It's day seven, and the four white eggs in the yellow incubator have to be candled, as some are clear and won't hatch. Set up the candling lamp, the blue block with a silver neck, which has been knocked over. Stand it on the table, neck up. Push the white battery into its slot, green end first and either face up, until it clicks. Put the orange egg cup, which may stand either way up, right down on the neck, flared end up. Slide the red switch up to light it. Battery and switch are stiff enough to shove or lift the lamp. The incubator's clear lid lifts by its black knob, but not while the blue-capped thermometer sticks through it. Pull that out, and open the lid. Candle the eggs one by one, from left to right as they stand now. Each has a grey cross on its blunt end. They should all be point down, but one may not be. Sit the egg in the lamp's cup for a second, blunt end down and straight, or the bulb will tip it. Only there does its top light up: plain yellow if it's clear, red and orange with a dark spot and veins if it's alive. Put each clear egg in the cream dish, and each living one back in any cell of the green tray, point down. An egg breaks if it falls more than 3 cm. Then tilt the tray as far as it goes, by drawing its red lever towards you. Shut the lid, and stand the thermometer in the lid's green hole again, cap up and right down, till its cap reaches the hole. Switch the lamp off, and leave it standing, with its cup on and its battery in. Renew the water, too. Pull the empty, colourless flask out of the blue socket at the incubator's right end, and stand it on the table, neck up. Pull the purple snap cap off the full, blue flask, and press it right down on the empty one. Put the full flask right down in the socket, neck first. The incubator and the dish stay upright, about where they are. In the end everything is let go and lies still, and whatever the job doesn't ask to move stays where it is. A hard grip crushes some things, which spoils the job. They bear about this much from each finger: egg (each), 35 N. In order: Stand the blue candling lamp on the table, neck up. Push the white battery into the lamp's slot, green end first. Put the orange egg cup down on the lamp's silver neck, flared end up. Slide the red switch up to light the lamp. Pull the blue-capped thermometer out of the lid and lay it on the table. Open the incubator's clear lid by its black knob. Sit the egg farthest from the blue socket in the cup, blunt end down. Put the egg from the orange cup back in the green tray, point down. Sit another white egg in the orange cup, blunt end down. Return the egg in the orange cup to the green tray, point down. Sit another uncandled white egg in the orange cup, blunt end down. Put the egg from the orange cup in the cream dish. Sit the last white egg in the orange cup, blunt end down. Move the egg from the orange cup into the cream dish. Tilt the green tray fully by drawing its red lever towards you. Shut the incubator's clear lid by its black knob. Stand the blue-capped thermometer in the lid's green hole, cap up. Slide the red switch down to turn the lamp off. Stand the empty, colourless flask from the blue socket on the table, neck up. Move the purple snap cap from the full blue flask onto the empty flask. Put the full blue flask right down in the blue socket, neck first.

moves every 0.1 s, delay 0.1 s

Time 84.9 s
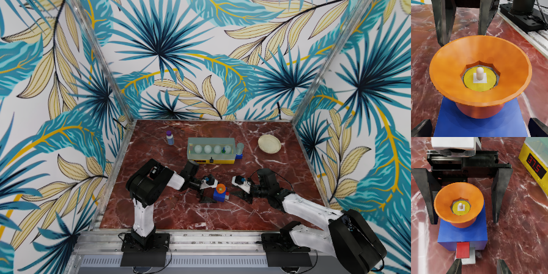C551 R537700333420553529532496595033 L518713330590538477475499403090

R517484510503500507500 L486493506
R511481518506501509500 L487492504
R510477527508503511500 L486491503
R504481521507501509500 L490493502
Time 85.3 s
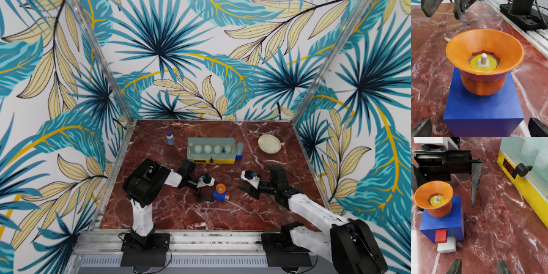C551 R543696339419547536538495592033 L514711331590538477476499403090

R499480526508503509500 L490494501
R495479531508505510500 L489494501
R495478541508508512500 L487493503
R497480533507507510500 L490493503
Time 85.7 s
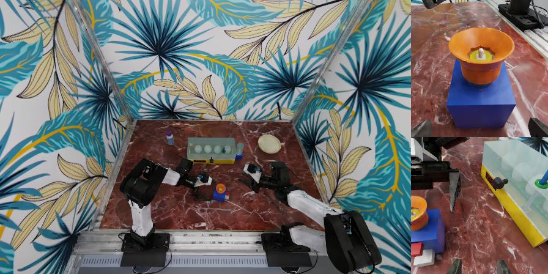C551 R543693348418539542543493590033 L511710332590538477476499403090

R493479536506509510500 L490492502501500500500
R489479540506511509500 L489491501500499500500
R485482547505513510500 L487489503
R488485537504511508500 L489490504
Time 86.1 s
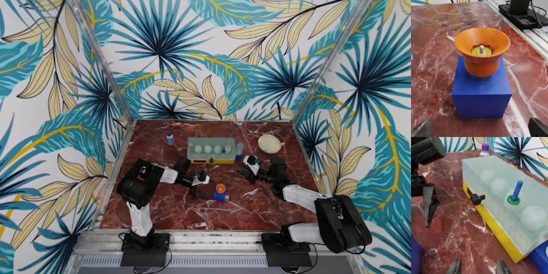C551 R541690359419531551552494586033 L508709333590538478477499403090

R487485536503512509500 L493485505500495501500
R484485538502513509500 L495479505499491502500
R479487544501514510500 L495473507498487502500
R485490535501512508500 L496482508498488503500
